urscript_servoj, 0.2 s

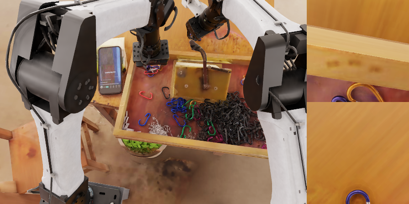R joints 18 153 137 -49 -11 -21, 569 -16 14, 33 31 -89, 65 -76 -2, 46. L joints -17 127 96 -57 -2 -28, 413 109 18, 5 2 -100, 19 -98 -1, 45. Camera 62 7 558, 38 14 -91, 16 -98 -8
servoj([0.3109, 2.6674, 2.3843, -0.8603, -0.1908, -0.3663]) # right
rq_move(130) # right
servoj([-0.2959, 2.2124, 1.6766, -0.9928, -0.0302, -0.4968]) # left
rq_move(132) # left

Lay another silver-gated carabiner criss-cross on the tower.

servoj([0.3104, 2.6701, 2.3816, -0.8610, -0.1695, -0.3659]) # right
rq_move(134) # right
rq_move(142) # left
